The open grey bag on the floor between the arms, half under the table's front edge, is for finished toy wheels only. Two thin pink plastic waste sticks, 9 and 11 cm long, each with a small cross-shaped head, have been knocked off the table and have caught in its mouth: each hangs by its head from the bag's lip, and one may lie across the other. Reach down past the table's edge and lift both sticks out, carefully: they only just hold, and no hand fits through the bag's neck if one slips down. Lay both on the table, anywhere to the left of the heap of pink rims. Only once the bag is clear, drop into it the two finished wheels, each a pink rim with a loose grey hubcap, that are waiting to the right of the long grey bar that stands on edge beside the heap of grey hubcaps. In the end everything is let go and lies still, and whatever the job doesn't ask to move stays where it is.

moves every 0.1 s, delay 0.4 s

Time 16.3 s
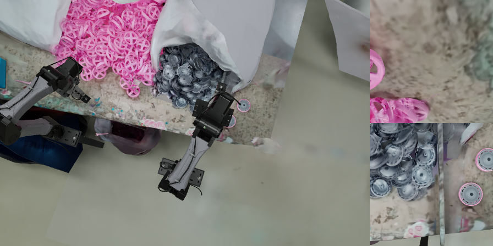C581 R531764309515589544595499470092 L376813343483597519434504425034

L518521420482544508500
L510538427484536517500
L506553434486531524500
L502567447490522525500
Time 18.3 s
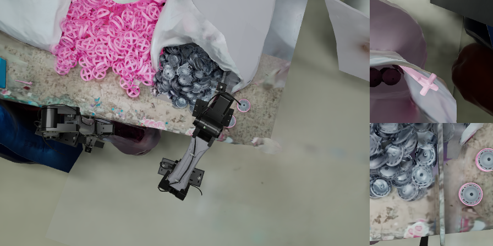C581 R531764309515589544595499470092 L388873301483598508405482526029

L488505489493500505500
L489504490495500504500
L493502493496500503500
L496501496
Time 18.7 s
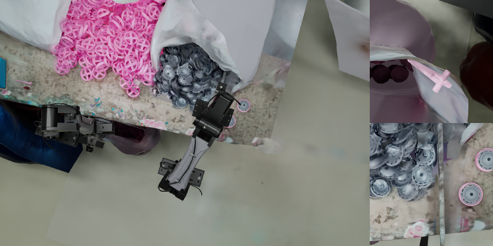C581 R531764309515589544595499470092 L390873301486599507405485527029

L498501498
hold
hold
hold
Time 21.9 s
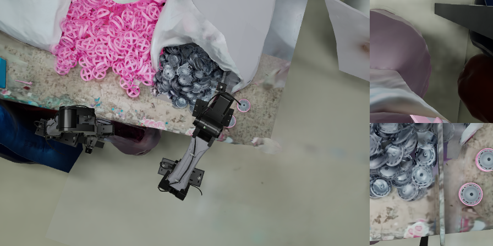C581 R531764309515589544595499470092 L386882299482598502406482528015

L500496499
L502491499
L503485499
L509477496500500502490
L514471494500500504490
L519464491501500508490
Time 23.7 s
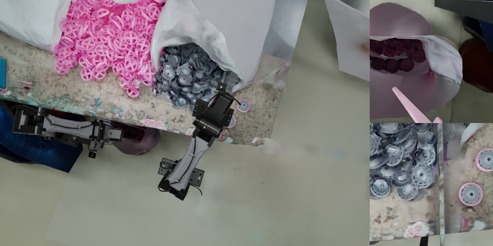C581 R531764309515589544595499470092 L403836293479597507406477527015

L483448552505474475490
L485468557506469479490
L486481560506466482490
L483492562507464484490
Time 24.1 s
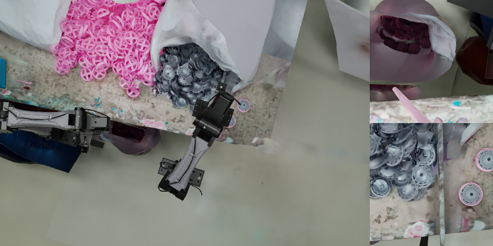C581 R531764309515589544595499470092 L400809302497600507400497509015

L481499564508462484490
L474501563510461484490
L470500564512460484490
L462498561515459485490
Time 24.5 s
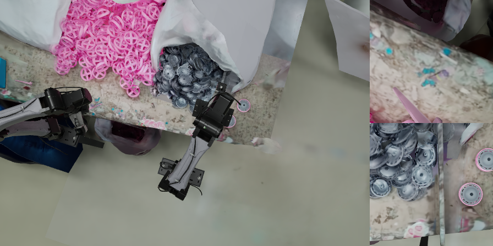C581 R531764309515589544595499470092 L394803318509599512404512474015

L456497559517459486490
L447497554519459488490
L440496550520458490490
L433496544522459492490
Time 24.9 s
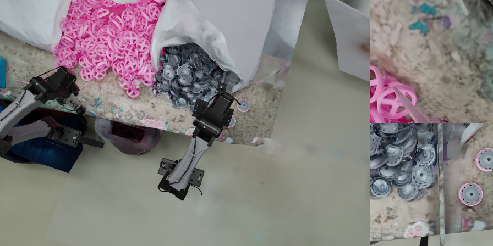C581 R531764309515589544595499470092 L379807339508597524431523431015

L429496541523460494490
L427500538526466498490
L426503539528471501490
L427508542530479505490
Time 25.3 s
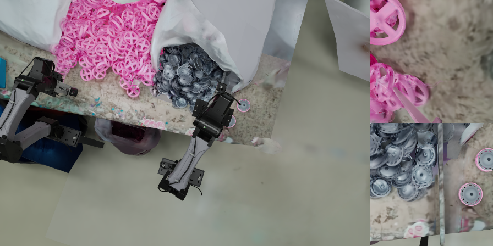C581 R531764309515589544595499470092 L358810351499593536472534410015

L428509547532485508490
L439510549531492509490
L448508550530497510490
L465501547526501509490
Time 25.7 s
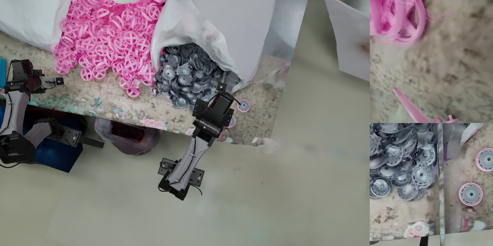C581 R531764309515589544595499470092 L333818355482588545509547412015

L475496541523503508490
L486495530518504506490
L492495522514504504490
L496494516511504503490
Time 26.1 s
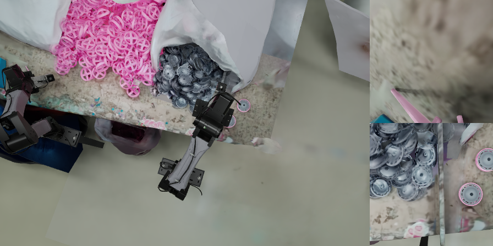C581 R531764309515589544595499470092 L316831362470579553517559421015

L498493513509504502490
L499492511508504501515
L499491510507504501515
L499491509506504501513
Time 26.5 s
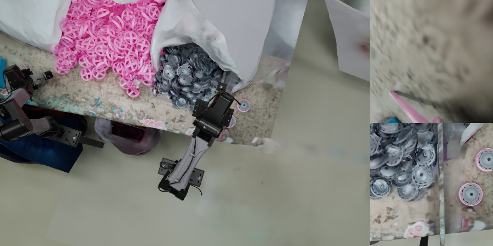C581 R531764309515589544595499470092 L313833366467574559514566426015

L499488510507504501500
L498487510507504501500
L498488510507503502500
L499489508506502502500
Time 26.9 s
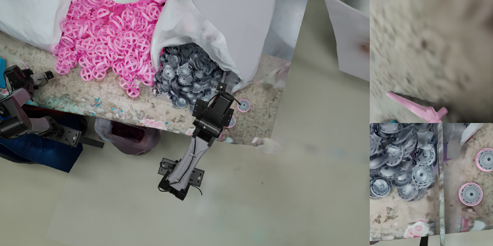C581 R531764309515589544595499470092 L313835367468573560514566427028

L499491506505502502500
L500494503
L499496502
L499497501
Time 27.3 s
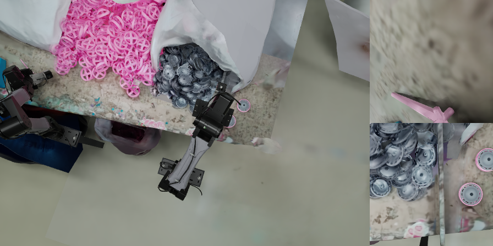C581 R531764309515589544595499470092 L313833368469571563512569428028

L499497500
L499498499
hold
hold
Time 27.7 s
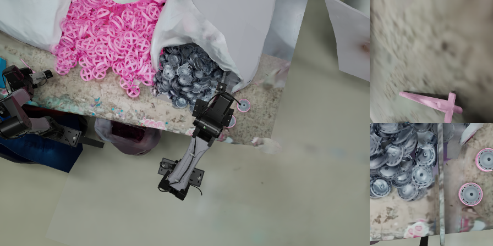C581 R531764309515589544595499470092 L313832369469569566510571430028

L500502499
L500502499
hold
hold
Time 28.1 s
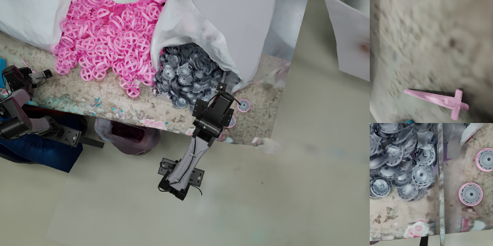C581 R531764309515589544595499470092 L313831370469568566510572431028

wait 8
R502505500 L500498499
R505510500498500500500 L501495498
R512525500496500501500 L502483497497499499500
R519535501495501501500 L503471496496499498500
R528550501494501501500 L505451497492500496500
R533557504494499501500 L506438497488500493500
R537562505493498502500 L510439492481500490500
R539564506493498502500 L516449484476500487500
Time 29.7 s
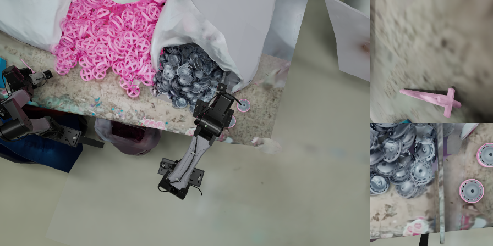C581 R532769308514591540595499469092 L313831368470570565511570430028

R539564504494497502500 L519471479475500487500
R539565502495497502500 L519488477477499488500
R536557501496497501500 L516505478481499490500
R532551501496497501500 L512507482487499493500
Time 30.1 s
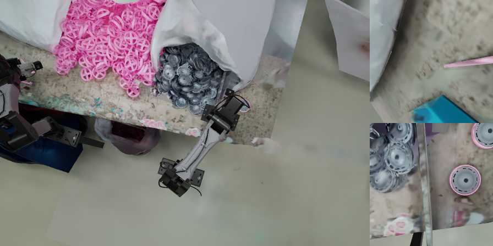C581 R542791306510596527594500466092 L312805372472574561513566426028

R523536502498497500500 L508503489492499496500
R517526501499497500500 L505499495496499498500
R510515499 L503496499497499498500
R505509499 L503495500
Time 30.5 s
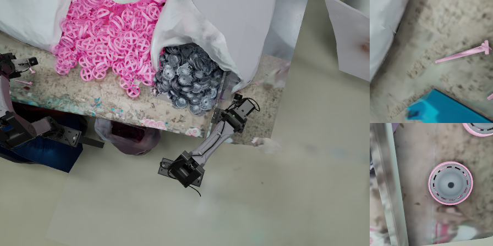C581 R553810305506598519594501465092 L316802367479585548517551416028

R501508498 L502496501
R499508497 L502498500
R499508497
R498508497498500502500
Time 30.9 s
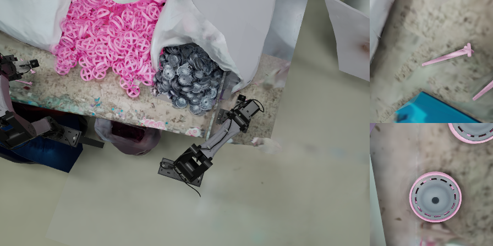C581 R557815305507598519594500467092 L316803366480587545518549415028

R498507497
R499504498
R500501499
R500500499
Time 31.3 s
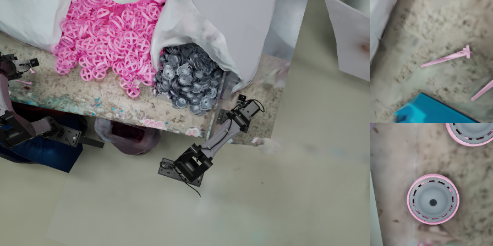C581 R557816305507598519595500468092 L317802366482588544519547414028

hold
hold
R501506501
R501511503
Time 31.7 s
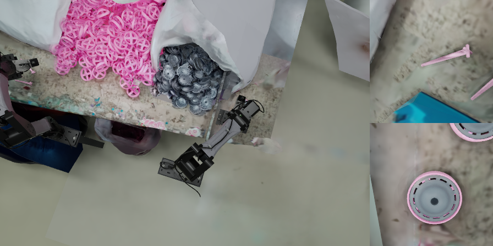C581 R557817305506598518595500467092 L317802366481588544520547414028

R503526507
R505537511
R506540512
R508536514
R508527513503500497500
R507521513503500497500
R505515510503500498500
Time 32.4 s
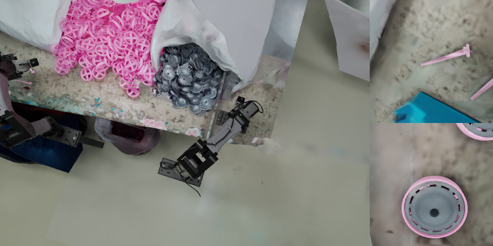C581 R557826305504599516594502467092 L317802366481588544520547414028

R503510509
R501505507
R499502506
R498501505501500500460
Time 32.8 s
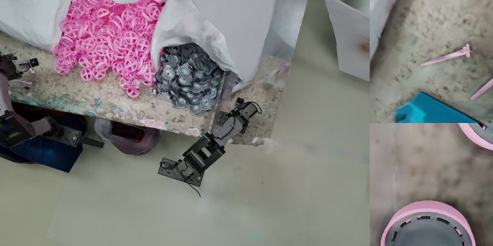C581 R559836307504599516594502467092 L317802366481588544520547414028

R497501504500500500460
R497501503500500500479
R497501503500500500490
R497501503500500500490
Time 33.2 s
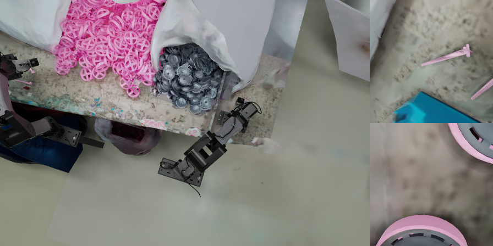C581 R560837308505598518594501467083 L317802366481588544520547414028

R497501502500500500490
R498501501
hold
hold
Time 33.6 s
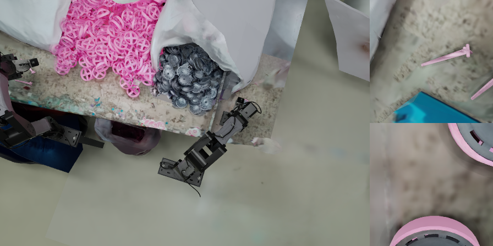C581 R560837308506598518595501468063 L317802366481588544520547414028

hold
hold
hold
hold
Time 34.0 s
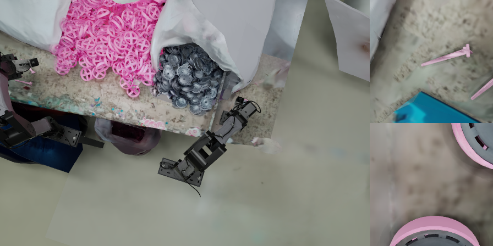C581 R560837309506598518594501467063 L317802366481588544520547414028

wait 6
R498497499
R498493499
R493480495
R488466493
R476448488
R468433485501501499490
R454434484501503499490
R443443484500504500490
R431461491498499502490
R424477496497495503490
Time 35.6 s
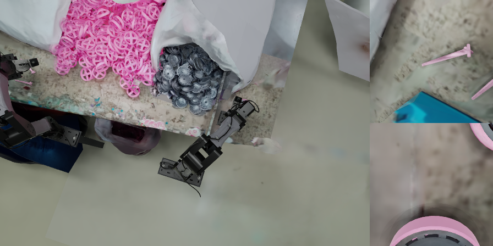C581 R554828307506598519595500468063 L317802366481588544519547414028

R421490503496486502490
R423496508497480501490
R425496508499474499490
R426496507501472499490
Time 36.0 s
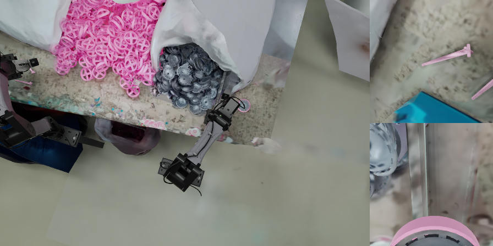C581 R533814308505598521597501475063 L317802366481588544519547414028

R426495499503470499490
R426495495504469499490
R428494488505469499490
R428494484505469500490
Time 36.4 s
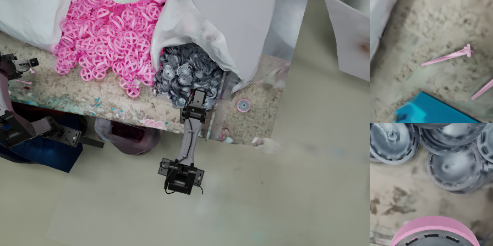C581 R508816311498599516600502502063 L317802366481588544519547414028

R432494477506469501490
R434494473506469502490
R438498468507469501490
R441501467509470501490
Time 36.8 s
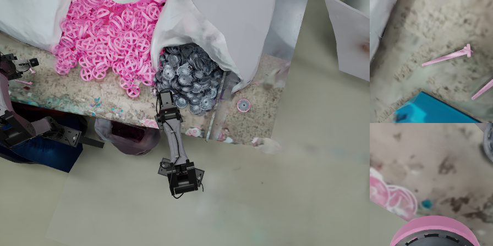C581 R481819306492599511591503541063 L317802366481588544519547414028

R446514473512473499490
R449526482516476497490
R452543497519482494490
R452553508523485494490
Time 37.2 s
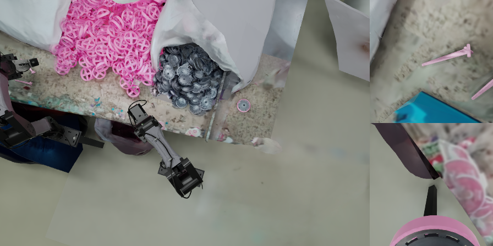C581 R457822290489599507564502577063 L317802366481588544519547414028

R455559520522491498490
R455560527521494502490
R457561533517498506490
R457563535513500508490
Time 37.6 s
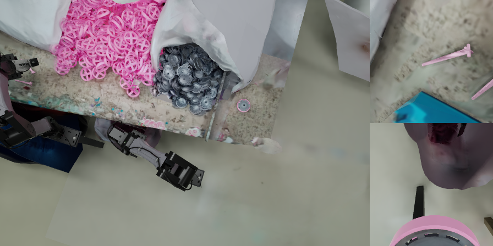C581 R444837279497599514538489592063 L317802366481588544519547414028

R459558537511501510490
R458552541509500511490
R456536550509500512490
R457526557509500512490
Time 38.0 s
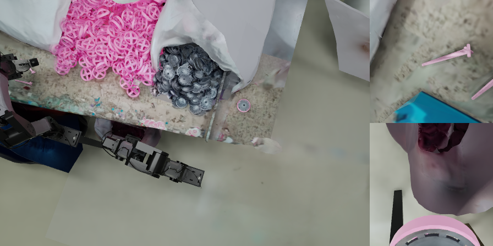C581 R438863282503597523530477592063 L317802366481588544519547414028

R465515557508500510490
R473510553506499507490
R480505542505498505490
R484502533504498504490
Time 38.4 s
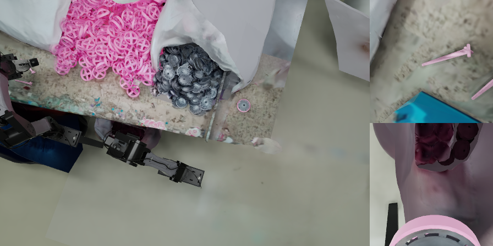C581 R434880288502597525531475592063 L317802366481588544519547414028

R486498522503497504524
R487497517502498503524
R488495516502499504517
R488496515502499504500
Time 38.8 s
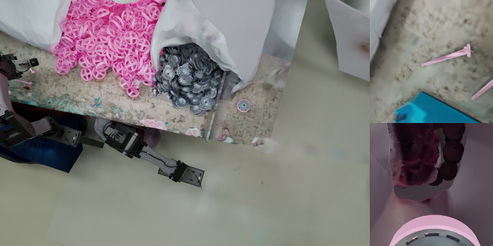C581 R429886300498596529533473590063 L317802366481588544519547414028

R490496514502500503500
R490496514502500503500
R491496513502500503500
R494498508
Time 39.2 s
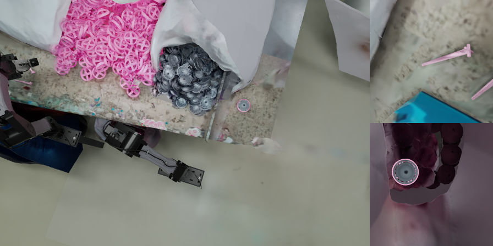C581 R428886301497596529532473591086 L317802366481588544519547414028

R497500503
hold
hold
hold
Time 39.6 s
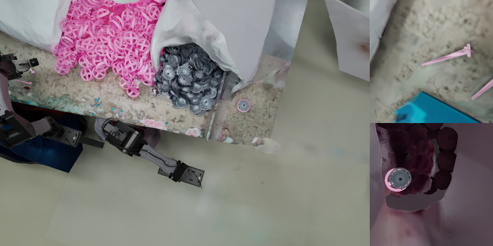C581 R426885304495595531533472590086 L317802366481588544519547414028

hold
R500497495
R501494490
R504485476
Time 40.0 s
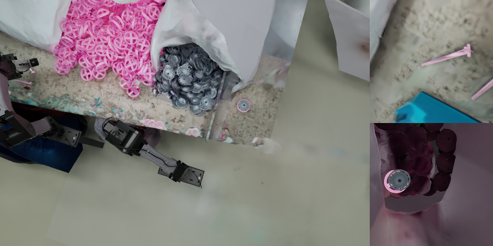C581 R425885304494595531532472591086 L317802366481588544519547414028

R507477463
R508457456
R506439461502502502500
R512423472503504502500
R523417478502505500500
R535417482500506497500
R543419483497506495500
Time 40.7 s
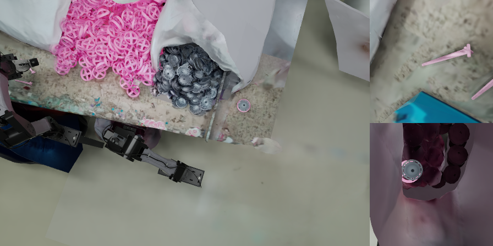C581 R427880293493595529529474592086 L317802366481588544519547414028

R553424485491510496500
R562428487485513497500
R568436495480519500500
R566440501478522503500
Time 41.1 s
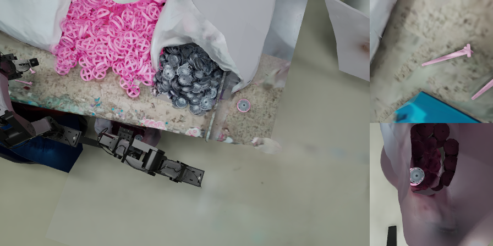C581 R427849288484593532534474591086 L317802366481588544519547414028

R566455510480526504500
R566467516483528503500
R569481521487530501500
R570486525491531501500
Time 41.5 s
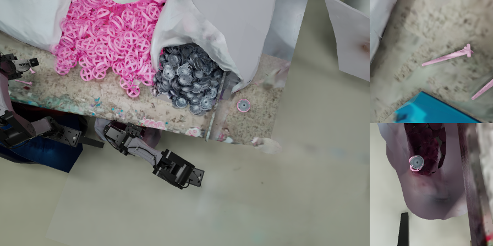C581 R440829291484595526547484587086 L317802366481588544519547414028

R572487524495532501500
R574487523497533501500
R576487516497533501500
R578488511498533501500
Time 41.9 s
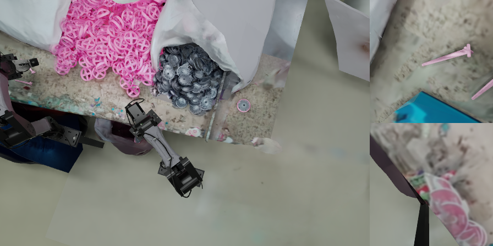C581 R464819304489598518579498561086 L317802366481588544519547414028

R580490501497533501500
R581492493497533501500
R580491483497533501500
R578491477497533502500
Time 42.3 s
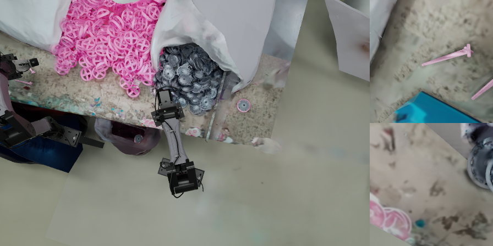C581 R491816315496598522597499524086 L317802366481588544519547414028

R575491472497532502500
R572493470498530502500
R567497482498524502500
R563500496498519502500
